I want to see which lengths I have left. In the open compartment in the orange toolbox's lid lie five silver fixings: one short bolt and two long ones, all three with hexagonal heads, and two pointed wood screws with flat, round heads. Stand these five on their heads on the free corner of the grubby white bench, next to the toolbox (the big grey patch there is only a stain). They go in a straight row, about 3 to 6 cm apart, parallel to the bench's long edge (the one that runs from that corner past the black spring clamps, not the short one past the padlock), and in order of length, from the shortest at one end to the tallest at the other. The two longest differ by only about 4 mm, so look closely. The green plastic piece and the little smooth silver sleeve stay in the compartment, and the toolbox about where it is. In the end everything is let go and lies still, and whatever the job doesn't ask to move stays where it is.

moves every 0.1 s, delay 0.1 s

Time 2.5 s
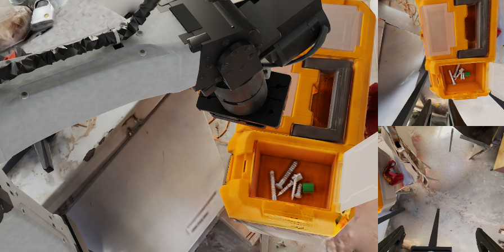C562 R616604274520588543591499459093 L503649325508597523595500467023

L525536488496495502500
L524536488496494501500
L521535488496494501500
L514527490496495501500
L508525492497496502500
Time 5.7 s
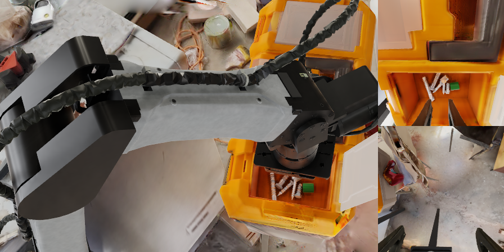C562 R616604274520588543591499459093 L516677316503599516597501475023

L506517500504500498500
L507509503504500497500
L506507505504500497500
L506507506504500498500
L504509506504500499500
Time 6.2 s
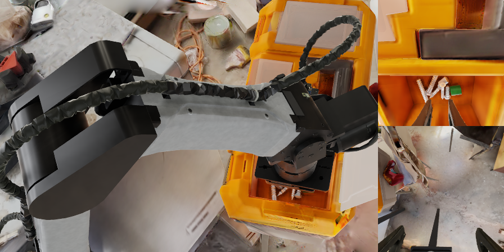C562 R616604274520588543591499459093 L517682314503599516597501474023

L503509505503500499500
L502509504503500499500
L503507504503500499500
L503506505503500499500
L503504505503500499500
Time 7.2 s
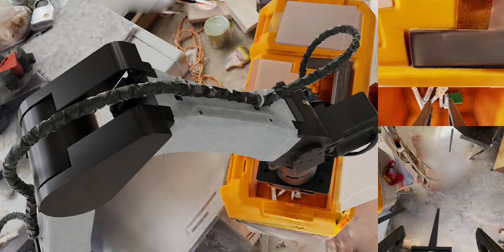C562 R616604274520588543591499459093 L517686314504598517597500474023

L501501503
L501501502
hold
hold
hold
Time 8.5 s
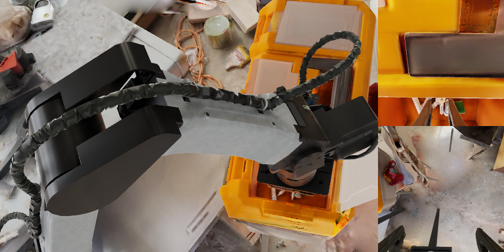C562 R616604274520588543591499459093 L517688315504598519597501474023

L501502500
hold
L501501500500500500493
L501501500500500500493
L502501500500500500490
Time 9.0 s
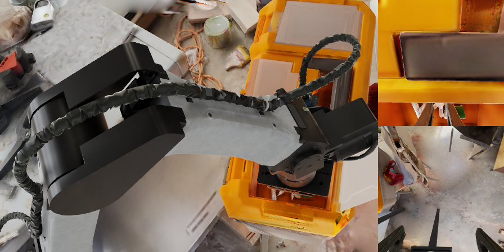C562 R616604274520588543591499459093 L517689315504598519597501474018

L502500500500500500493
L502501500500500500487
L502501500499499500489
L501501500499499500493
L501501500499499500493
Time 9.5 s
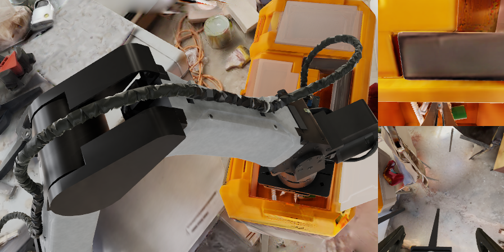C562 R616604274520588543591499459093 L518689315504598520597501474008

L501501500499500500493
L501497500
L502493500
L502479499
L502465499
L502453499
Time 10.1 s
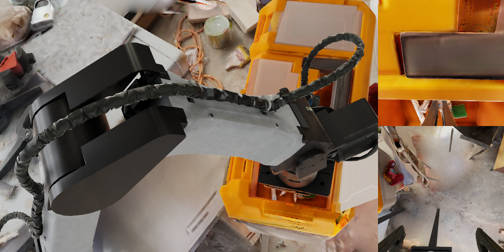C562 R616604274520588543591499459093 L518688315503598519597503474008

L502444500
L501453499
L499468498
L496483497
L497488498
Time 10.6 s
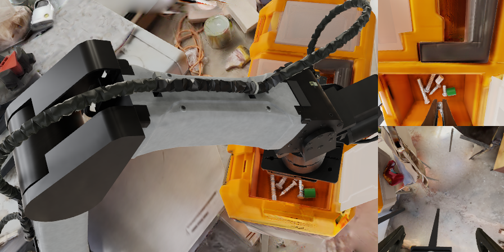C562 R616604274520588543591499459093 L519676315503598519597502474008

L499487499
L502487499
L503489500500500497493
L503493500
L503498501
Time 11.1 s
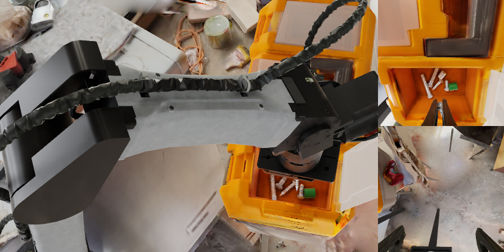C562 R616604274520588543591499459093 L518674315503598519597502474008

hold
hold
hold
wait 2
L493500506499501501505
L487499512498503502500
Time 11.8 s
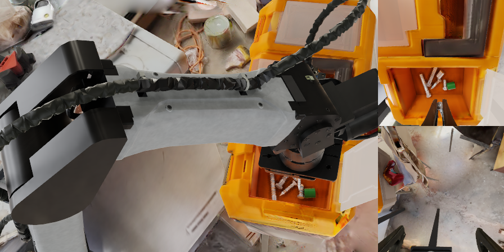C562 R616604274520588543591499459093 L518673315504598518597501474008

L475499520495505503500
L465498525494506504500
L459498524493508504500
L456500520493510504500
L459503515492510504500
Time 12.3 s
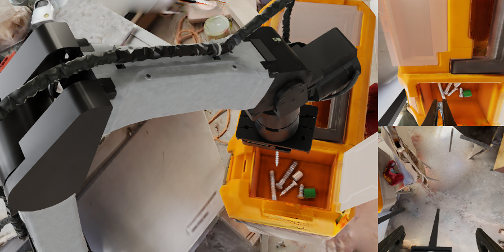C562 R616604274520588543591499459093 L510672325502599514596501472008

L460504514492510504500
L459504514493510504500
L457504515493509504500
L467503508495508503500
L468503508495508502500
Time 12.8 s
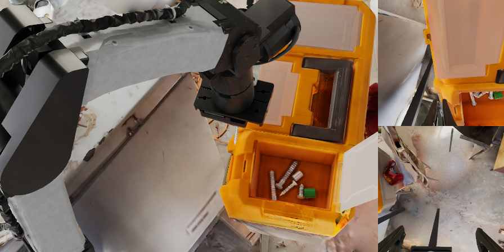C562 R616604274520588543591499459093 L495672335499600506594503466008

L466504509495508502500
L459504514495507503500
L466504510496506503500
L468504509496507503500
L466505510495508503500
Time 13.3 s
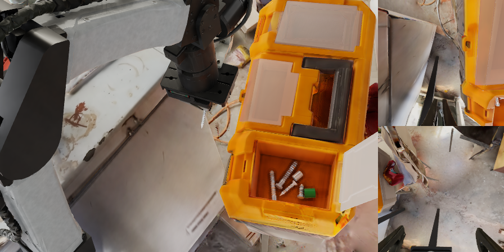C562 R616604274520588543591499459093 L483672342498600503592503462008

L460505514495508504500
L468505511496505503500
L470506512495507503500
L468508514495508504500
L461509518494508504500
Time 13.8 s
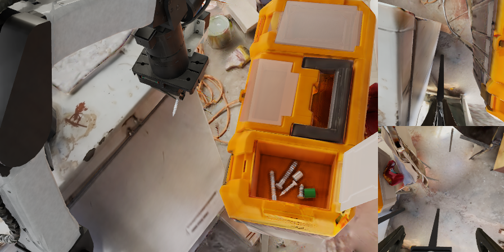C562 R616604274520588543591499459093 L472672348496600501590504457008

L467509513495506504500
L468509512495507503500
L467509512494509503500
L462510515494509503500
L467510511494507503500
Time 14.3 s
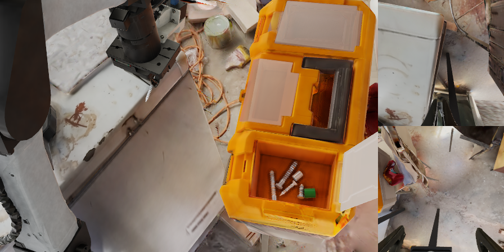C562 R616604274520588543591499459093 L459673357494600498588504452008

L471512506494508502500
L476513503494508501500
L477514503494508500500
L477514503494506500500
L482513502495505500500
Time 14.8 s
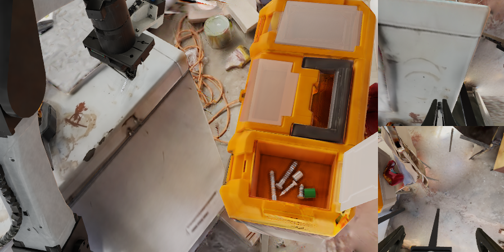C562 R616604274520588543591499459093 L449675362493600495585503447008

L486512501495505500500
L489511500496504500500
L492512498496503500500
L495514497496502500500
L497514497497501500500
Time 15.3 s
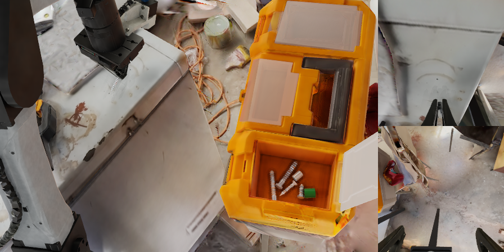C562 R616604274520588543591499459093 L445676364493600494583502444008

L497516497497501501500
L497517497
L497516496
L497515495497500500500
L497514494496500501500
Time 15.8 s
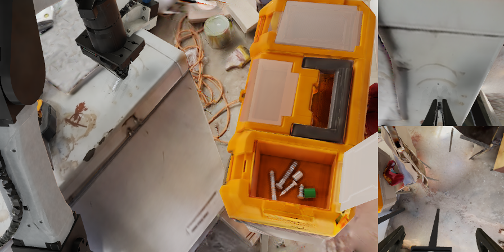C562 R616604274520588543591499459093 L445678364493600494582502443008

L496514493496500501500
L497513492496500501500
L497512493496500501500
L497511493497500500500
L497507496
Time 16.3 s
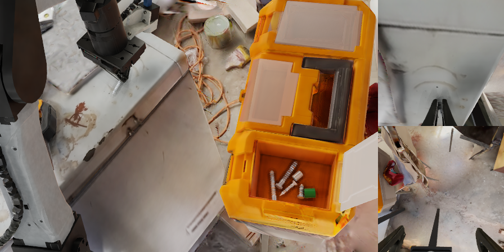C562 R616604274520588543591499459093 L445680364493599493582501443008

L497505497
L497505496
L499502498499500500490
L501500500
L501499500499500500514
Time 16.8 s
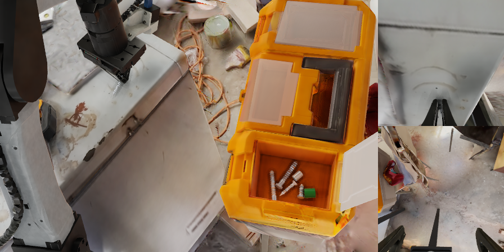C562 R616604274520588543591499459093 L445680364493599492582501443008

L501499500499500500514
L501497500499500500511
L501495500
L500493498504497497500
L500490496510495493500
L499490494516492490500
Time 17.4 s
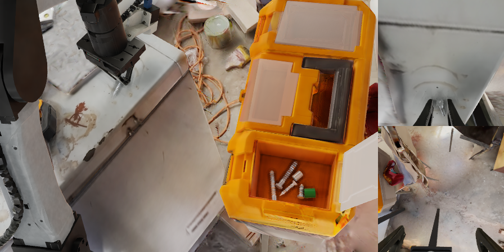C562 R616604274520588543591499459093 L444680363493600493582502443021

L499490495519491488500
L502490504523490487500
L504489510525491487500
L505488512527491487500
L505488512526491486500
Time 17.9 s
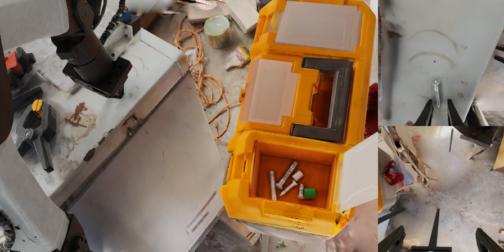C562 R616604274520588543591499459093 L442680356504599511588501452021

L505490513520493489500
L505492515514496492500
L506493516510498495500
L505495513507499496500
L504495509506499497500
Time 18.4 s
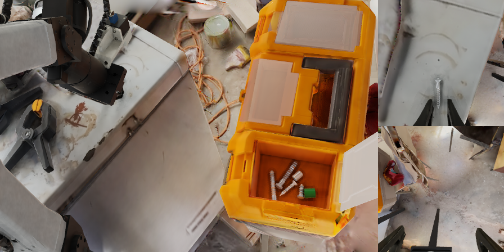C562 R616604274520588543591499459093 L442680357512596526591501458021

L504495507505499497500
L504495506504499497500
L504495505503499497500
L503495505503499497500
L503495504503499498500
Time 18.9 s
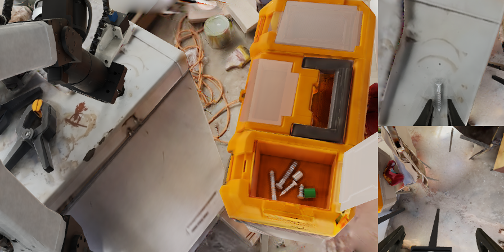C562 R616604274520588543591499459093 L443680358512595528591500458021

L502496503
L501496503
L501495503
L500496502
L500497501
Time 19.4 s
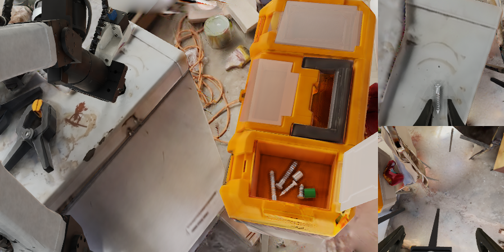C562 R616604274520588543591499459093 L443679359514594530591500459021

hold
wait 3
L500502500
L500504500
L500506500
L500508499
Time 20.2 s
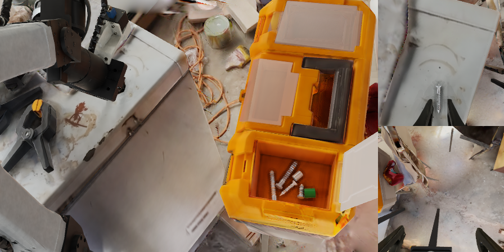C562 R616604274520588543591499459093 L443678359514594531591500459021

L500508498
L500507498
L500507498498501500495
L500507498498501500495
L500507498
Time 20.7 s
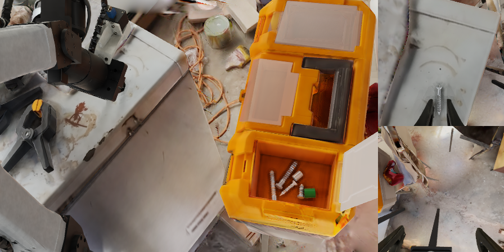C562 R616604274520588543591499459093 L443679360514594532591500459018

L500506498
L500503498
L500502498
L500503498499500500495
L500502498499500500495
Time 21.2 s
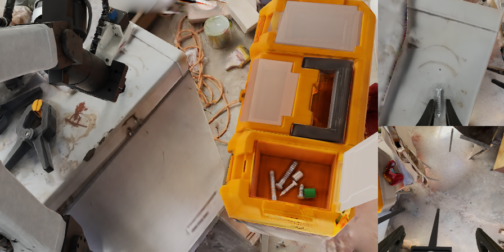C562 R616604274520588543591499459093 L443680360514594531591500459016

L500502497
L500502497
L500502497
L500502497
L500502497498500500488
L500502497498500500488
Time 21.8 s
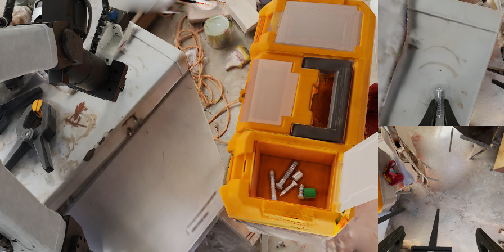C562 R616604274520588543591499459093 L443680360514594532591500459008

L500502497
L500502497
L500502497
L500496498
L500490498499501501497
L499487497499503505497
L499485498500505509497
L498484500501508514497
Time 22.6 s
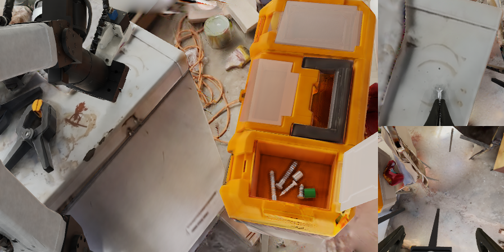C562 R616604274520588543591499459093 L443680359513595530591500458004

L497482503503509518497
L495481505504510521497
L493480507505511523497
L492479508506511525497
L492479509506510525497
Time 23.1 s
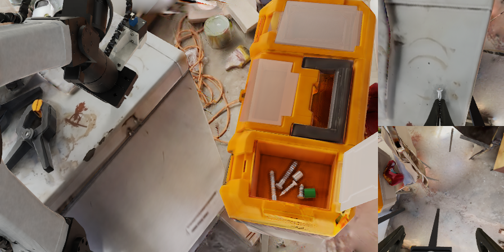C562 R616604274520588543591499459093 L444679357499596527582516446004

L491478509507509526497
L491478510507509526497
L491478511508508527497
L492478511509507527497
L492480511509507527497
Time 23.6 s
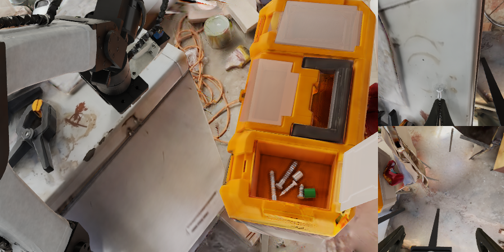C562 R616604274520588543591499459093 L444677356476592530565539434004

L491482510509506527497
L490485509498523529497
L491486509488540531497
L493486510479553532497
L495487510474560533497
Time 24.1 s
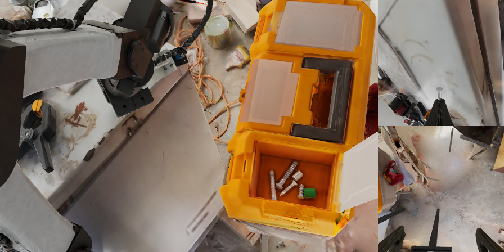C562 R616604274520588543591499459093 L443675356459584536528549418004

L497487509481546530497
L498487508490531527497
L498487508498519526497
L499487508503513526497
L497485508506510526497
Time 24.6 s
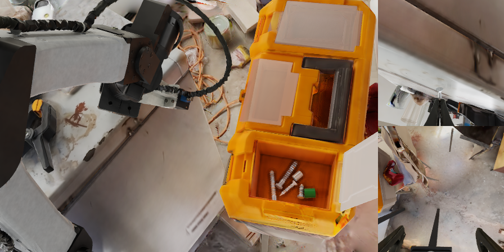C562 R616604274520588543591499459093 L442675356451578539472528408004

L496484508508508526497
L496482509508508526497
L497482510508508526497
L497481509508508526497
L498481509508508526497
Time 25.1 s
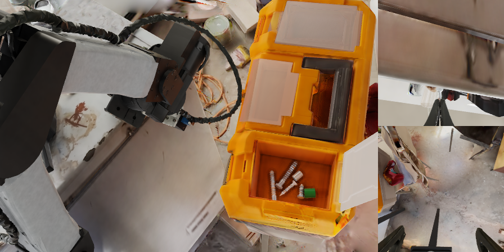C562 R616604274520588543591499459093 L442675356437561548452518414004

L499481508507508526497
L501481508506507526497
L501484508506506522497
L502487507506505519497
L502489506507504516497
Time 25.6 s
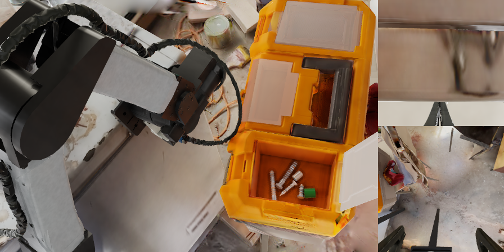C562 R616604274520588543591499459093 L442675356428542555440503420004

L503489506507503513497
L503491506506502509497
L502494505506501505497
L502494504505501503497
L503494504505501502497
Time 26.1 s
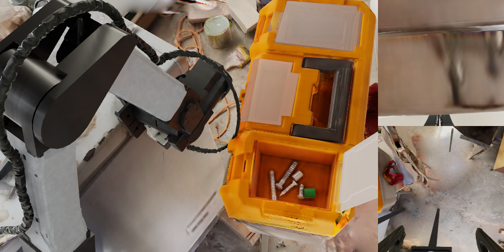C562 R616604274520588543591499459093 L442675357426532559437497422004

L503494504504501501497
L503494503504500501497
L503494503503500501497
L503494503503500501497
L503494503
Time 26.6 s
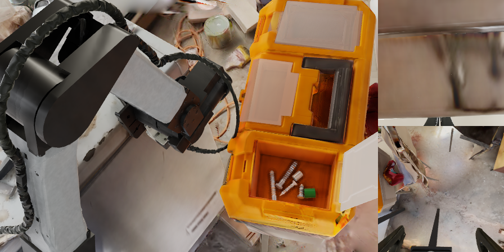C562 R616604274520588543591499459093 L442675357426531560437497423004

L502494503
L502494503
L501495502
L500495502
L499496501
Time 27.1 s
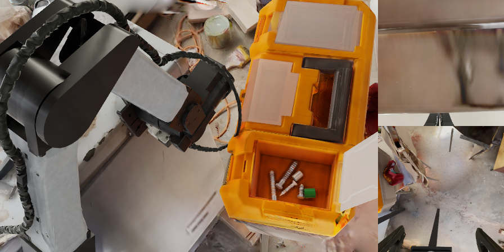C562 R616604274520588543591499459093 L443675358426530560437498423004

L499497500
hold
hold
hold
hold
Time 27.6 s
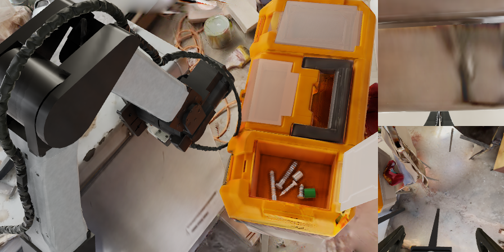C562 R616604274520588543591499459093 L443674358426529560437499423004

L500501500
L500503500
L500504500
L500505500
L500507500
L500508500
L500508499
L500507499
L499505500
L499505500
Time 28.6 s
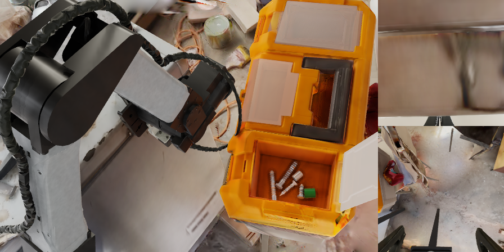C562 R616604274520588543591499459093 L443675358426529560437499423004

L499505499
L500505499
L499504499
L499503499
L499503498
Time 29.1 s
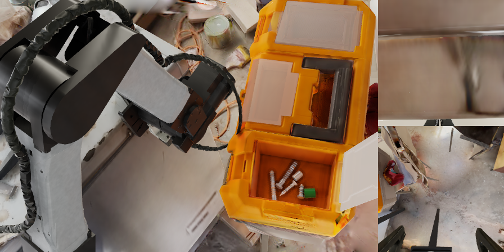C562 R616604274520588543591499459093 L443675358426528561437500422004

L500503498
L500503498
L500503499
L499503499
L500503499
L500503499
L500503499
L500503499
L500503499
L500502499
L500502499
L500502499
L500502499
L500502499
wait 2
L500501500
L500501500500500500497
L500500500500500500517
L501500500500500500517
L500499500501500500513
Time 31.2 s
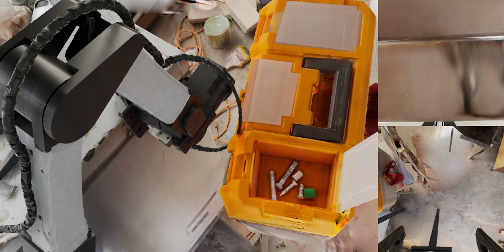C562 R616604274520588543591499459093 L443677358426530560437499423013

L501492503504500501500
L507490499504502501500
L513488495504505501500
L518486491505507498500
L520484489507507495500
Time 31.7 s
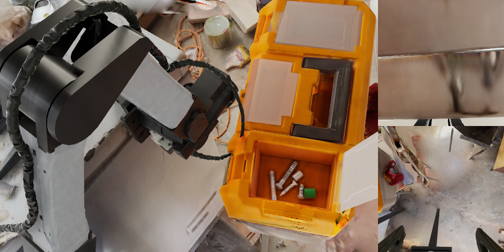C562 R616604274520588543591499459093 L445678356428531562434496425020

L517480492511502488500
L514477495513497482500
L511477496514492478500
L511477496514489476500
L513478496513487474495
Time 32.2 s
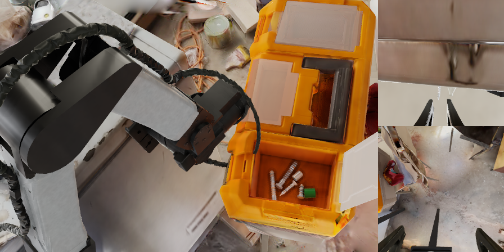C562 R616604274520588543591499459093 L450674351434538565433510426020

L514479494512487474495
L515479492512486474500
L516480492511486474500
L518481492511485474500
L519481491511484474500
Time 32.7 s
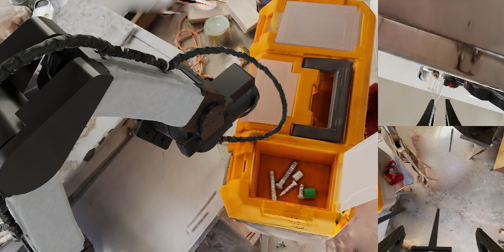C562 R616604274520588543591499459093 L455671347438553559452533419016

L522482491510484474500
L523483491510484474500
L526484490509483473500
L528484490509483473500
L531484490509483473500
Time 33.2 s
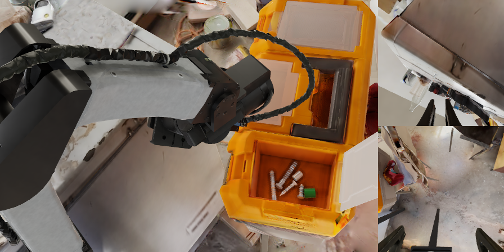C562 R616604274520588543591499459093 L463669342446567551479547415016

L532485490508483473500
L534486490508482473500
L536487491507482472500
L538487491507482472500
L540487490506481472500
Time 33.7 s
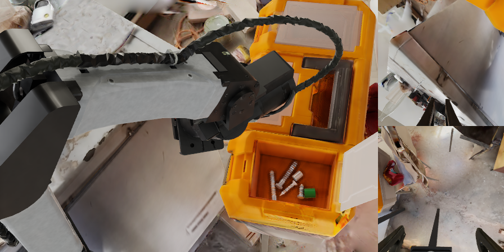C562 R616604274520588543591499459093 L474668336458580543509551414016

L542487490506481472500
L543488491505481472500
L543490491505480473500
L544491491504479473500
L545492492504478473500
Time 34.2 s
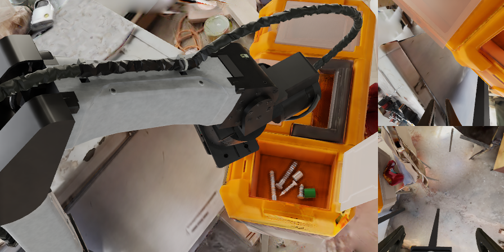C562 R616604274520588543591499459093 L487669328473590535539543419016

L546494493504477473500
L544497494503476475500
L543499495503475476500
L540500497503474477500
L537501498503473478500
